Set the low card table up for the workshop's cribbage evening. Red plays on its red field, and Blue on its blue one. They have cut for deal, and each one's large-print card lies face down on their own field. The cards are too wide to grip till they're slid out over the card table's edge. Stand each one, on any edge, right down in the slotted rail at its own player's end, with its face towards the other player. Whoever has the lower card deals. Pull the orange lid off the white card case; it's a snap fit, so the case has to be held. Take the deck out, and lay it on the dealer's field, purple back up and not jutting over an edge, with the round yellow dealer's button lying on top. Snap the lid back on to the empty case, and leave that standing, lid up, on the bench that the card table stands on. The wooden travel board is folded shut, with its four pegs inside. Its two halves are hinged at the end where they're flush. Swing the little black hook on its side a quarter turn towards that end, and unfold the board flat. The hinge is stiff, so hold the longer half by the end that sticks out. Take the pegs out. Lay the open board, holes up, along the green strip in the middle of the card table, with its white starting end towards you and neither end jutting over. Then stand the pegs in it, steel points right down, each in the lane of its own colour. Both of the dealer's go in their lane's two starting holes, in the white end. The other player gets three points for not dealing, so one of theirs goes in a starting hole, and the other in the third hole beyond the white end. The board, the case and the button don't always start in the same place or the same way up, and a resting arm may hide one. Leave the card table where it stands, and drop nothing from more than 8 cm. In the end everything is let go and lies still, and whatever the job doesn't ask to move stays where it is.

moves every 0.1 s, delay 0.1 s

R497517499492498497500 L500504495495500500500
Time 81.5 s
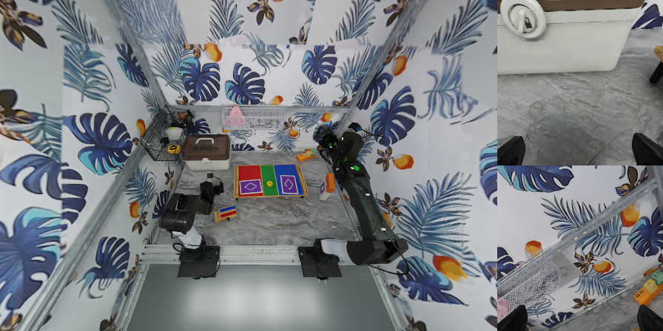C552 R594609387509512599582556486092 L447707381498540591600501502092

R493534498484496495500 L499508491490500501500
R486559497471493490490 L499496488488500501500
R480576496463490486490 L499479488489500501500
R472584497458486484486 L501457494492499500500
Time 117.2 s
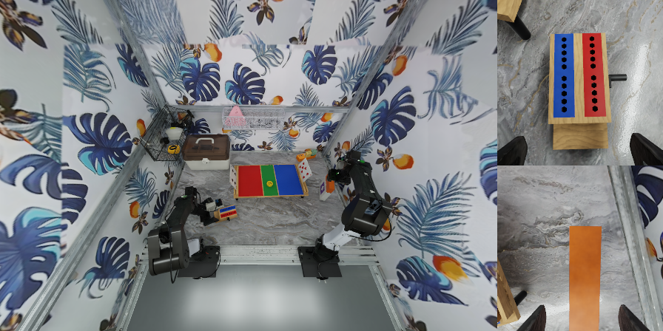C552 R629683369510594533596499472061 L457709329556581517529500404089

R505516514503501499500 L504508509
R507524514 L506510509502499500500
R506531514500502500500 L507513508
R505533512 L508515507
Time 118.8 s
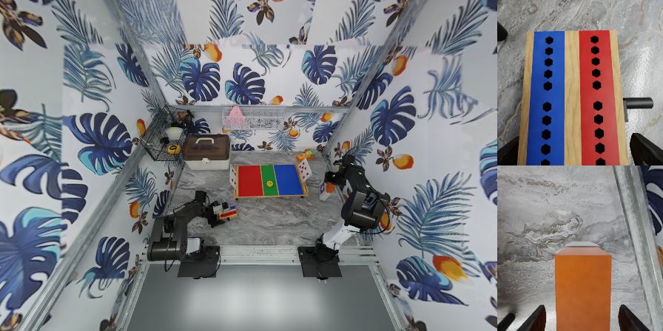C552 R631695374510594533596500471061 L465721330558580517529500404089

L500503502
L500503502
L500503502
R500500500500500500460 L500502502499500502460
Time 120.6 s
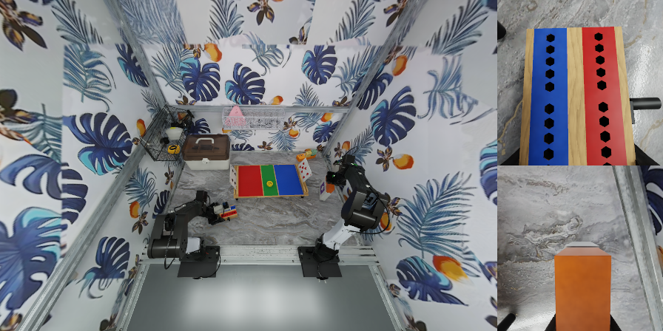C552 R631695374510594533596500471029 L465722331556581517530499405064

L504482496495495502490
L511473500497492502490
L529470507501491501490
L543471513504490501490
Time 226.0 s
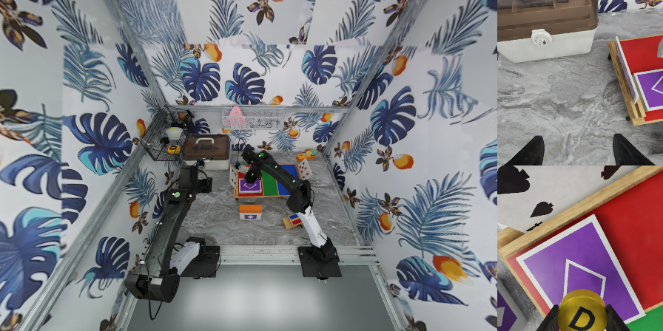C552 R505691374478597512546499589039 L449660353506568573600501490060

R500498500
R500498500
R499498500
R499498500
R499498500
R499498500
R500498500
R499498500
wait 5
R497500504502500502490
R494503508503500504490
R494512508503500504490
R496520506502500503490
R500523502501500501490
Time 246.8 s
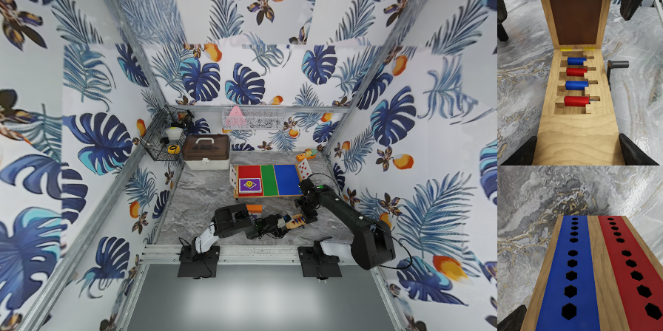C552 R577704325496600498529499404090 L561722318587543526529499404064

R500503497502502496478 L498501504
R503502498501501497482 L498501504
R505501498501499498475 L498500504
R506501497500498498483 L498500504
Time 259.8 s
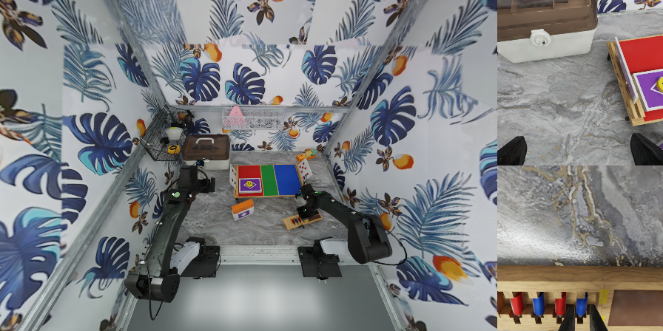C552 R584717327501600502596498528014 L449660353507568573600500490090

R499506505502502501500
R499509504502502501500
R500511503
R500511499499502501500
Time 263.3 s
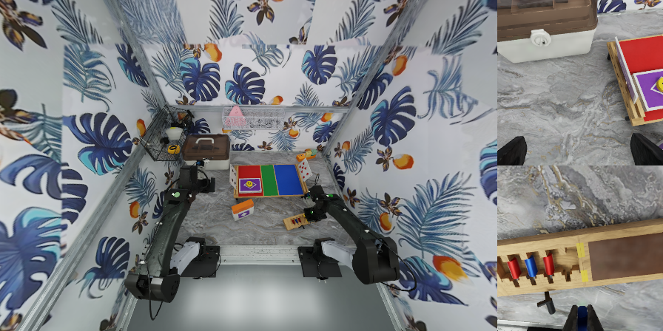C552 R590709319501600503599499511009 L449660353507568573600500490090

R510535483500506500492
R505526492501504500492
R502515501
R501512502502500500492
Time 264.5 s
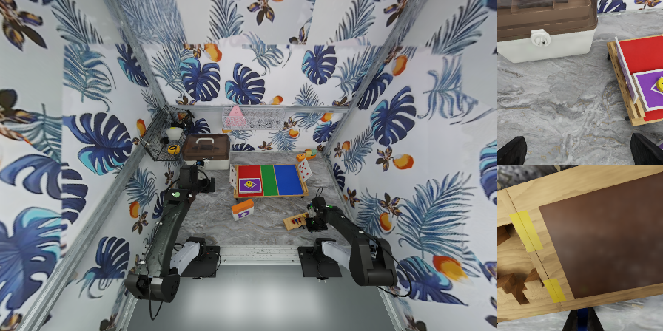C552 R594723311501600499600499502010 L449660353507568573600500490090

R500500497500499500511
R500500497
R500501498
R500500498
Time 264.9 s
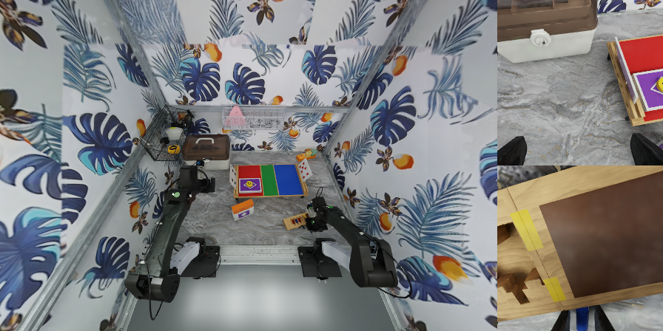C552 R594723311501600500600499502022 L449660353507568573600500490090

hold
hold
hold
hold
R500494490495500500500
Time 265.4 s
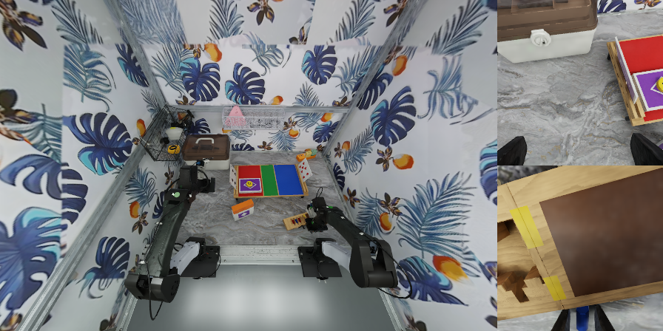C552 R594723311501600500600499503022 L449660353507568573600500490090

R500488482491501500500
R499471488494501500500
R498455500499501500500
R487456527507496500500
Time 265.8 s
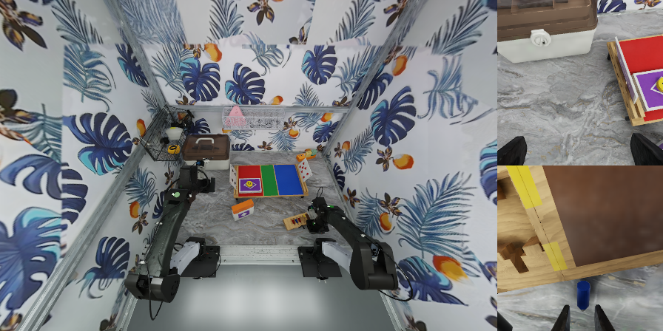C552 R594719307501600494600499503022 L449660353507568573600500490090

R476466544511492501500
R464492549509486501493
R458510552508485502493
R467514538504488501494
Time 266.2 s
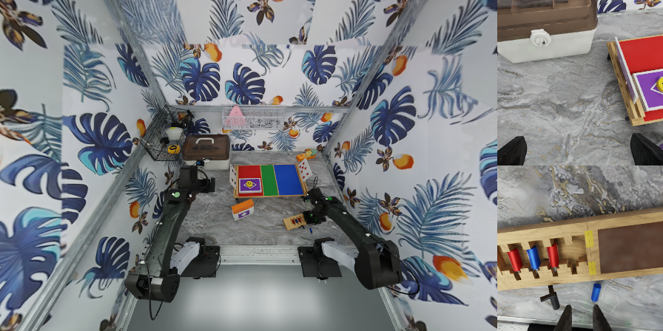C552 R586711318501600501599499517017 L449660353507568573600500490090

R477509526503492501500
R487499520505497501500
R492497514504499501500
R494496511504500501500
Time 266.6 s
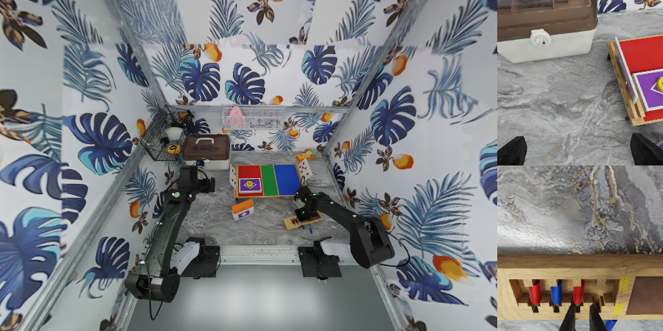C552 R580715323501600499596499527013 L449660353507568573600500490090

R495496511503501501500
R495496511503501501500
R495496511503501501500
R496497509503501501500
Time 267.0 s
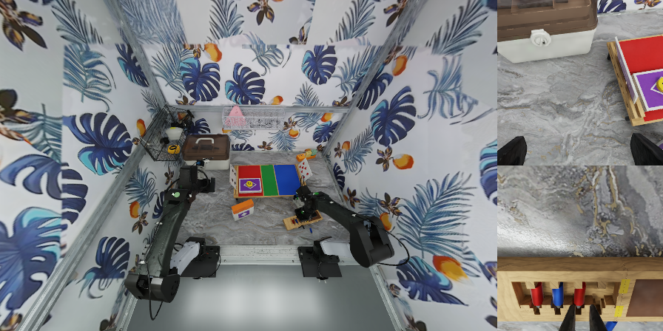C552 R580715324501600499596499527013 L449660353507568573600500490090

R498498505
R499499502
hold
hold
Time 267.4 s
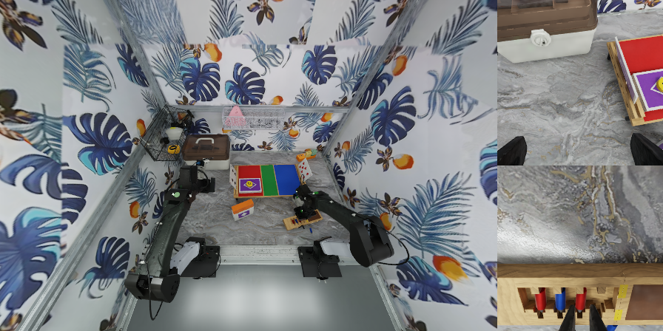C552 R579715325500600502597499526013 L449660353507568573600500490090

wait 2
R499502502501500500500
R498504504502500501500
R498509504
R498513502
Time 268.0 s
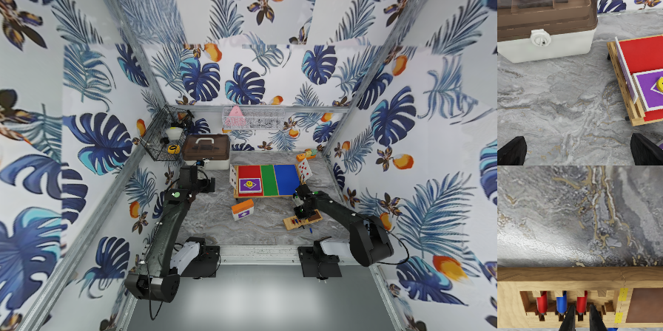C552 R579715327500600503597499526013 L449660353507568573600500490090

R500517497
R502519493
R503515490498500500500
R503512490497500500500
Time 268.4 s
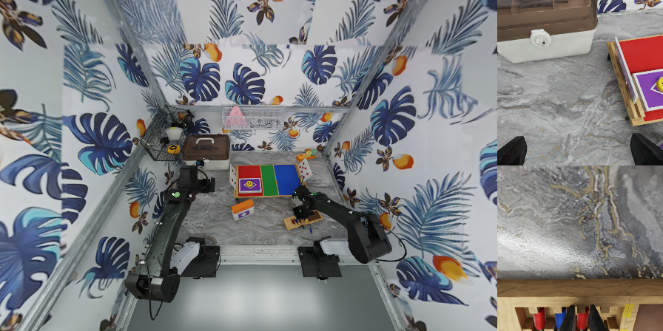C552 R578718327499600504597499526013 L449660353507568573600500490090

R503511491497500500500
R503511490497500500500
R502511490
R502511490497500500500
R503511491
R503511491
R503511491
R502511490
R502511490497500500487
R502511491497500500487
R503510490497500499500
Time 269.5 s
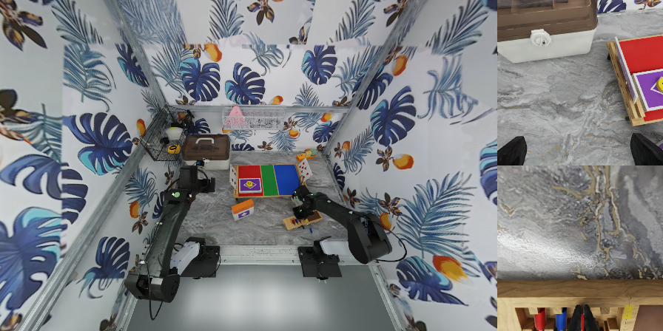C552 R578718328499600505597500526002 L449660353507568573600500490090

R504509489496500499500
R504509489497500499500
R504510489497500499500
R504510489497500499500
R504510489496500499500
R504510489496500499500
R504510489497500499500
R504510489497500499500
R504510489496500499500
R504510489496500499500
R504510489497500499500
R505506486495500498500
R506503482493500498500
R506496482493500498500
R505490484494500498500
R503488490497500499500
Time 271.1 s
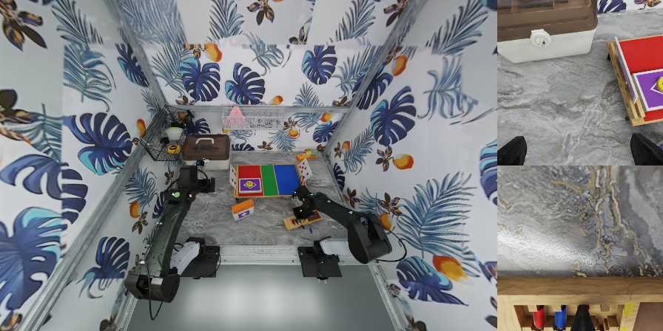C552 R579718326500600502597500526000 L449660353507568573600500490090

R500487500501500501500
R500491500501500501514
R501495498500500500513
R502498496500500500510
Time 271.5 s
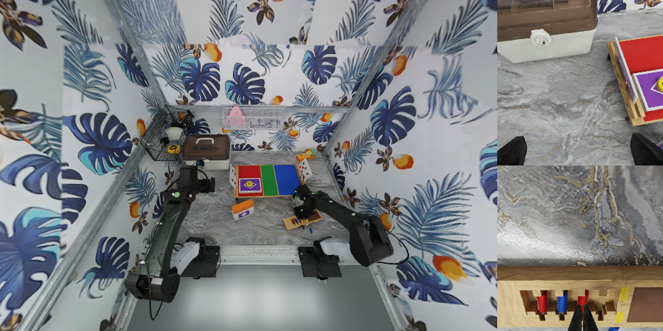C552 R579715326500600502597500526008 L449660353507568573600500490090

R502498496
R502498497
R502499496
R502500496
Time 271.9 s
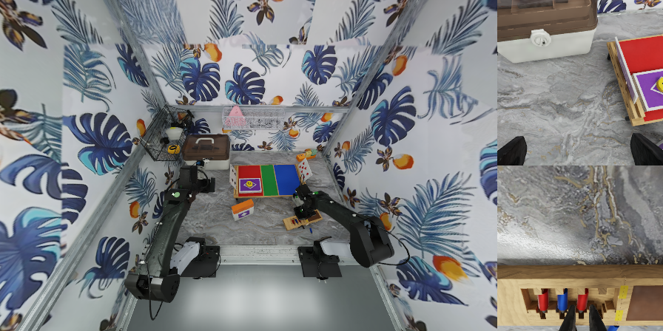C552 R579714326500600503597500526013 L449660353507568573600500490090

R501500496
R501501497
R501502497
R501502498
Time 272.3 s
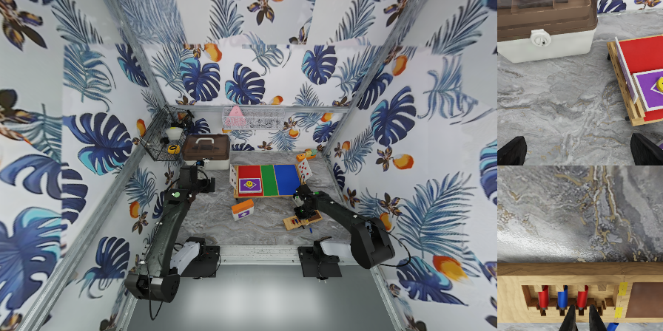C552 R579714325500600503597500526013 L449660353507568573600500490090

R501502498
R500501498
R500501499
hold
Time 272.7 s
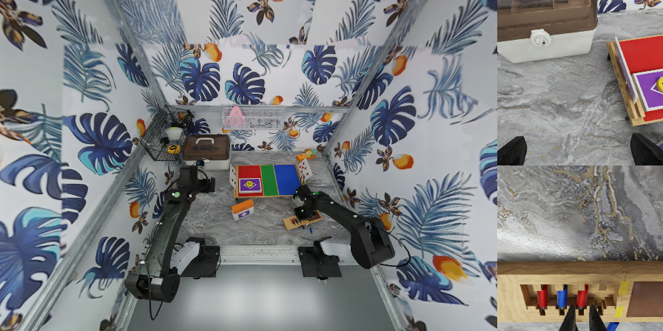C552 R579714325500600502597500526013 L449660353507568573600500490090

hold
R499502503
R498504506502500501500
R498508507
R497513507
R498515504
R498516503
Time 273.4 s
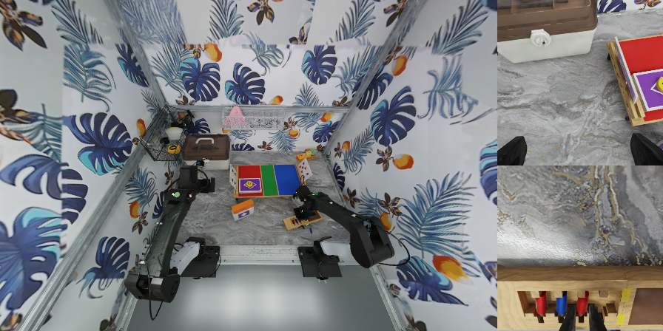C552 R579717325500600503597500526013 L449660353507568573600500490090

R499512501500500500500
R499508501
R499505502
R500504501
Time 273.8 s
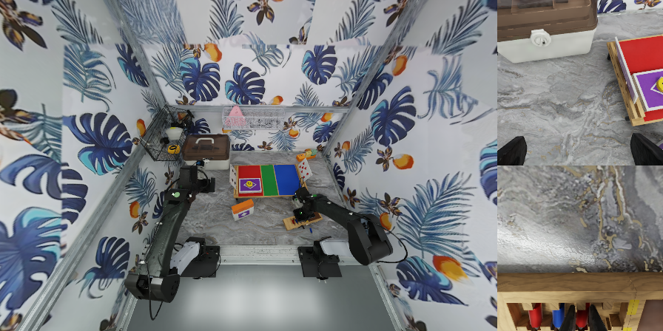C552 R579719325500600502597500526013 L449660353507568573600500490090

R500503502
R499502502
R499502502
R499502502
R500502502
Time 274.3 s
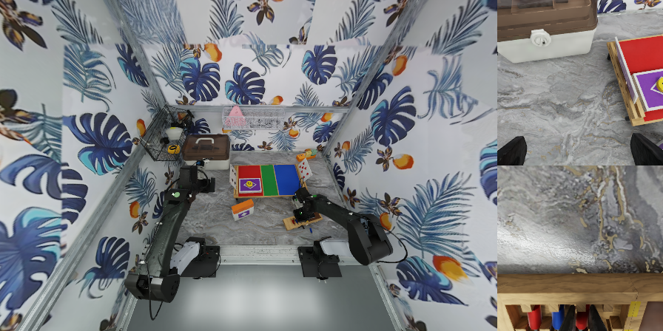C552 R579720325500600503597500526013 L449660353507568573600500490090

hold
hold
hold
hold
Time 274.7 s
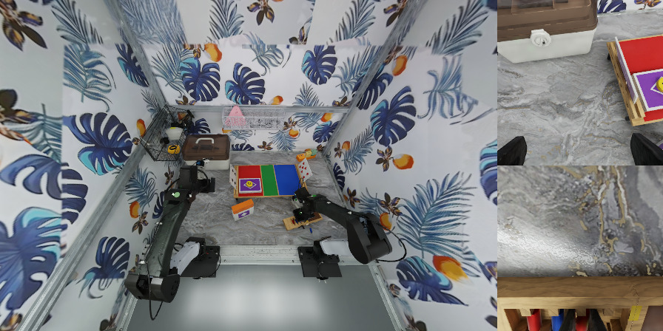C552 R579720325500600503597500526013 L449660353507568573600500490090

hold
R500500500499500500487
R499500500499500500487
R499499500499500500492
R500499500499500500492
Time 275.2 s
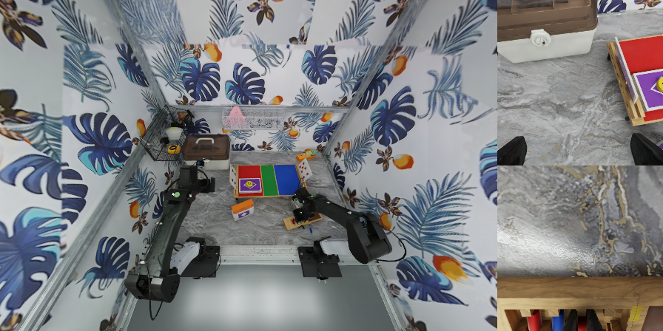C552 R579720325500600502597500526009 L449660353507568573600500490090

R500499500499500500492
hold
hold
hold
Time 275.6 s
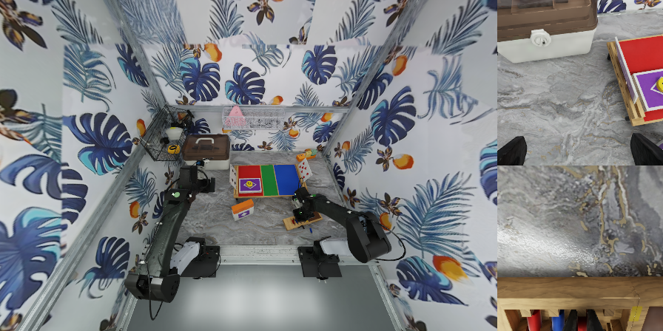C552 R579720325500600502597500526009 L449660353507568573600500490090

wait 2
R501495496498500499492
R502491491496500499492
R502484493497500499492
R503478493
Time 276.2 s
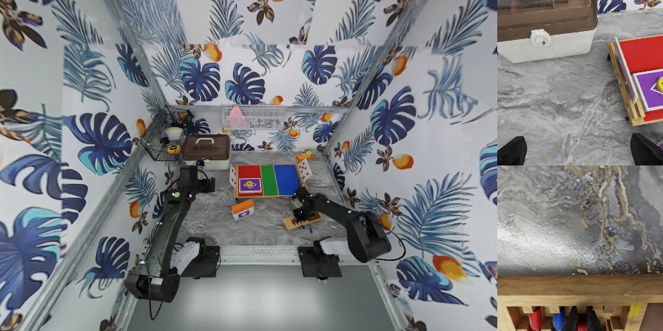C552 R579719324500600500597500526009 L449660353507568573600500490090

R505477492
R507479490498500499492
R516476485498501499492
R526471481498503498492
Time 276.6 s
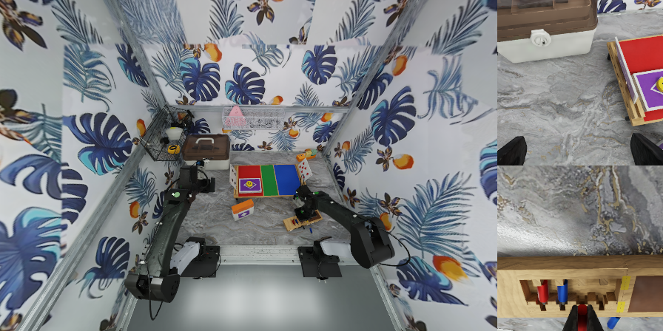C552 R580713322500600498597500526009 L449660353507568573600500490090

R538476483502506499492
R545484486506507499492
R548509488506509498492
R546531486504508497492
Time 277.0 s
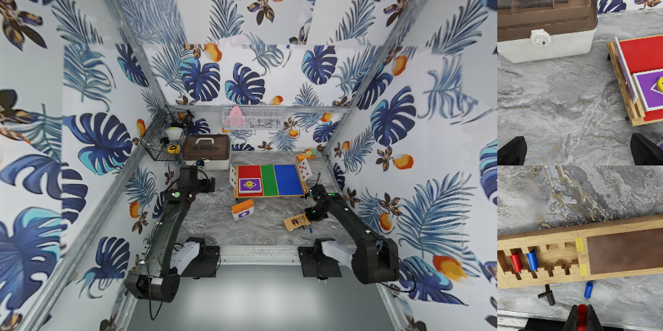C552 R592706319500600502599500513009 L449660353507568573600500490090

R533539485501506497492
R522534491501504498492
R511522499503500498492
R506517502502500498492
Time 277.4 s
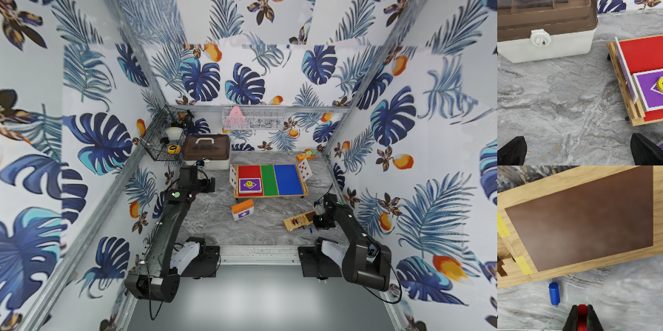C552 R601717312500600499600500502009 L449660353507568573600500490090

R503513502
R503512500
R502510498500499499492
R502508497
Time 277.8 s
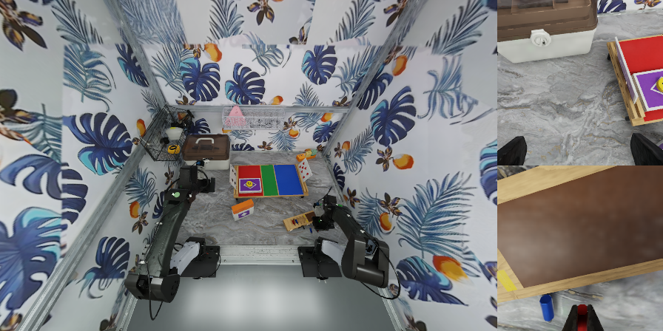C552 R602721312500600499600500502009 L449660353507568573600500490090

R502505498
R502504498
R501503498501500499514
R502503498500500499514
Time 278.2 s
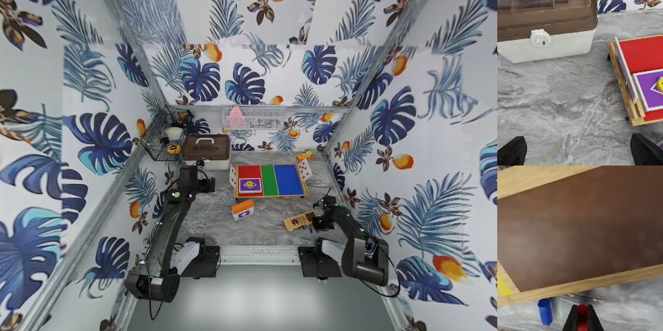C552 R602722311500600498600500502010 L449660353507568573600500490090

R502503498500500499511
R502503498
R501503498
R501501499
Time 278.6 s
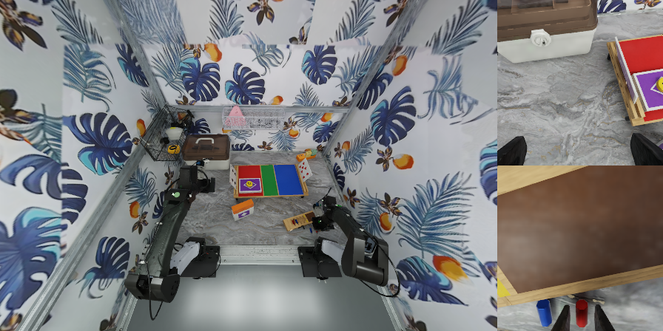C552 R602722311500600498600500502022 L449660353507568573600500490090

hold
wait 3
R498494493497501500500
R495489486494502501500
R488474489494503501500
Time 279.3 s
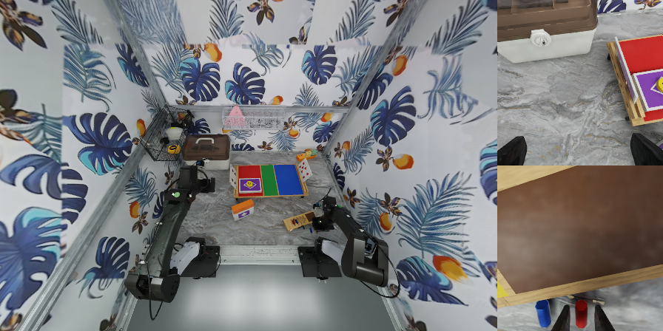C552 R602722311500600498600500502022 L449660353507568573600500490090

R482461496495503501500
R468454518502499500500
R458456531506497500500
R445477536507494502493
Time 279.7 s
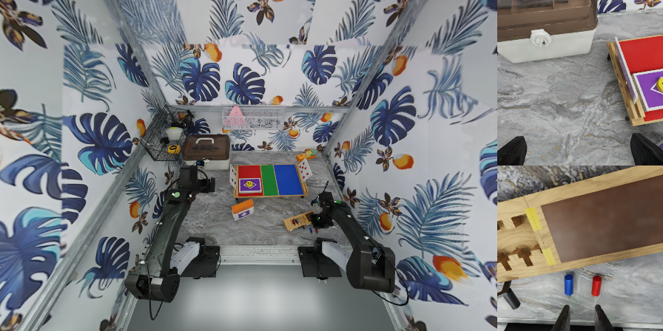C552 R595711314501600500600499509022 L449660353507568573600500490090

R440497539508493504493
R450517524502493502494
R461524514499493501500
R477515510500497501500
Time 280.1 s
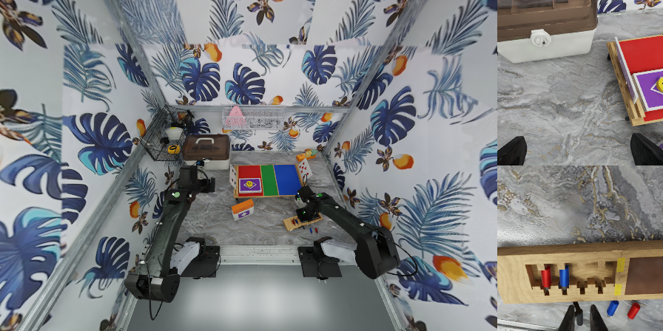C552 R578711321500600502597499525014 L449660353507568573600500490090

R487507507
R494502505
R496501503
R497501501
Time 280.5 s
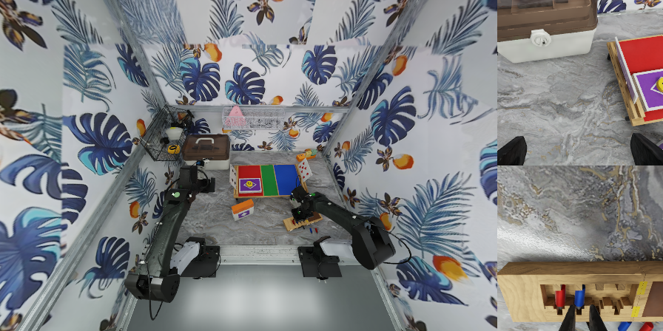C552 R575714324500600502596500527013 L449660353507568573600500490090

R498501500
R498501500
hold
hold
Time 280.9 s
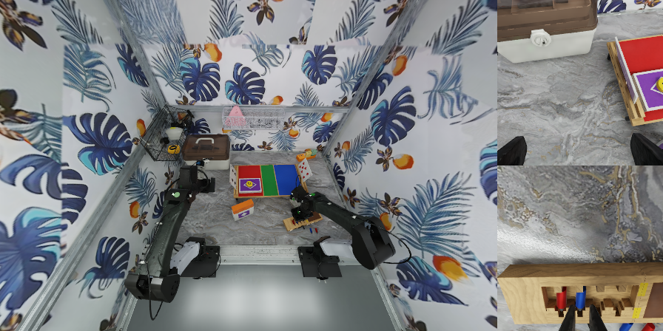C552 R574714324500600503597500526013 L449660353507568573600500490090

hold
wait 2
R498501502
R497503504501499501500
R497508504
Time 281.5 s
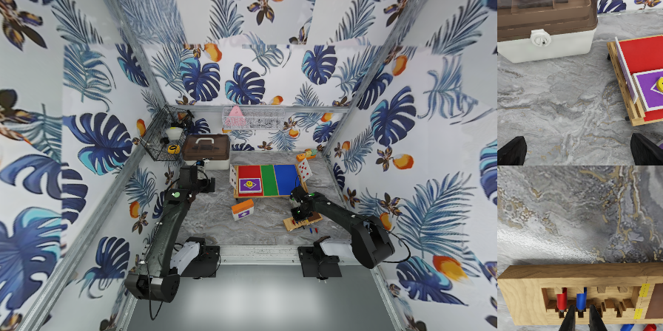C552 R574715324500600502597500526013 L449660353507568573600500490090

R497511503503498501500
R499514500501498501500
R501515497
R501511498499499500500
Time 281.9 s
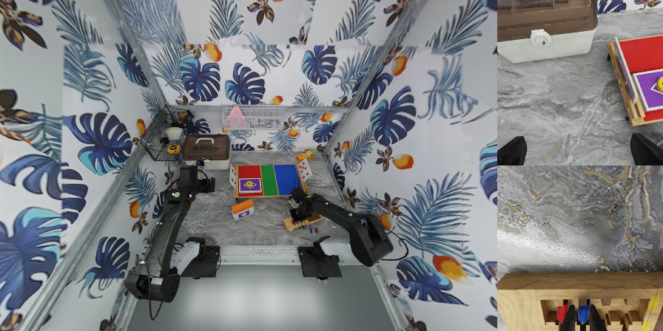C552 R574718324499600503596500527013 L449660353507568573600500490090

R502508497
R501505498
R501505497
R501505497
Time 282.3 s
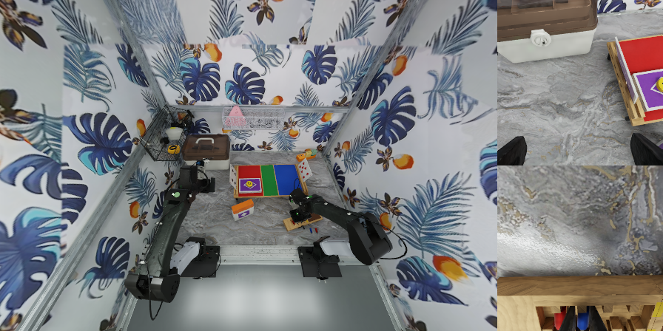C552 R574719324500600503596500527013 L449660353507568573600500490090

R501504497
R501502499
hold
hold
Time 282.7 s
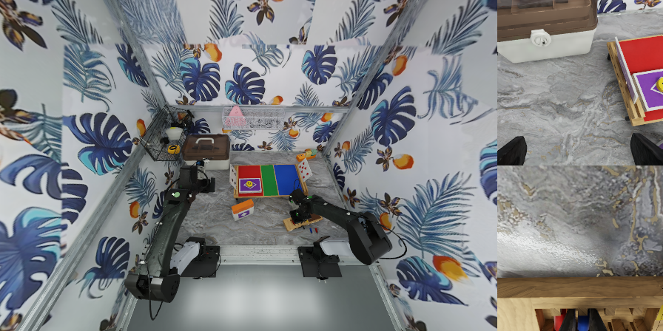C552 R574720323499600503596500527013 L449660353507568573600500490090

R501501498
hold
hold
hold
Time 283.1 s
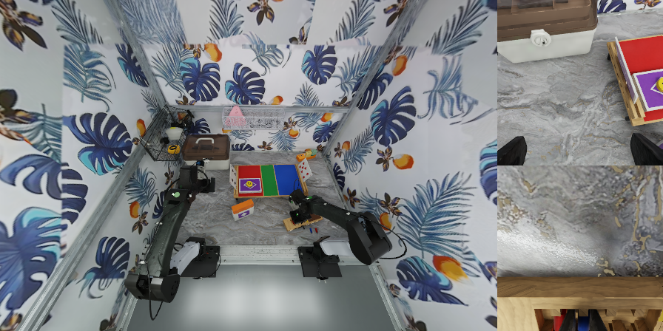C552 R574720323499600502596500528013 L449660353507568573600500490090

R500500500499500499487
R500500500499500499487
R500499500500500499492
R501499501500501499492
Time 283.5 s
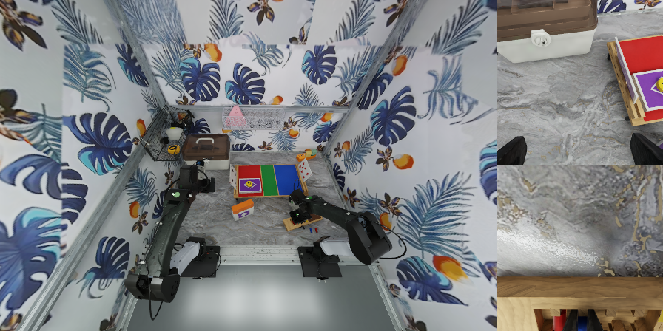C552 R574720323499600502596500528009 L449660353507568573600500490090

R501500501500501499492
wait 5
R502495496498500499492
R504491492496501499492
R503483493497500499492
R502476495
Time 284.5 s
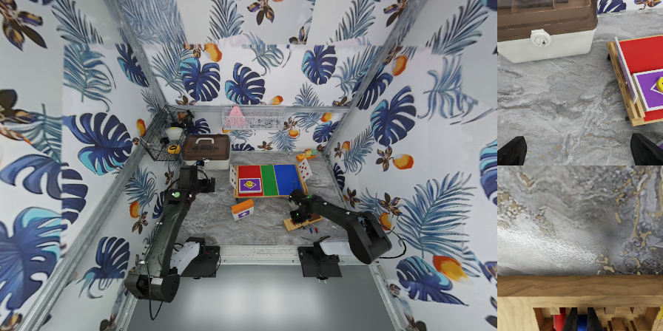C552 R574720322500600500596500528009 L449660353507568573600500490090

R503476497499498500492
R505478498
R518478497498497500492
R531475496498497500492
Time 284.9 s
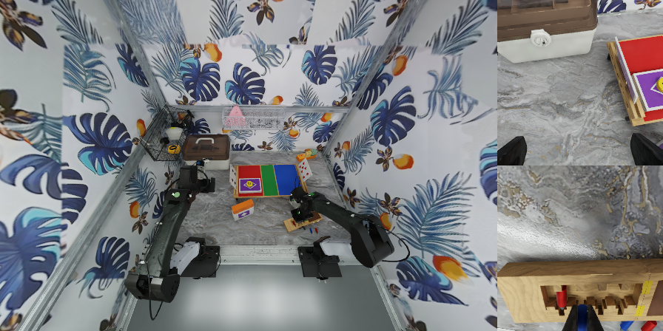C552 R575714321501600498596500528009 L449660353507568573600500490090

R547471499501500500492
R555469499503501501492
R560485498506502500492
R561501497508502499492
